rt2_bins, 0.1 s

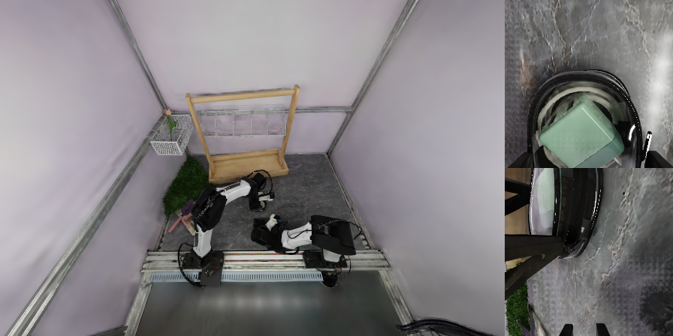R 189 36 37, 76 36 -55, -44 -34 -83, 15. L 295 27 44, 3 -22 -97, -100 -7 -2, 71. Camera -103 50 884, 63 1 -78, -1 -100 -1

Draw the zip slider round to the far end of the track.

0 128 128 128 129 128 128 213 127 127 127 129 129 128 75
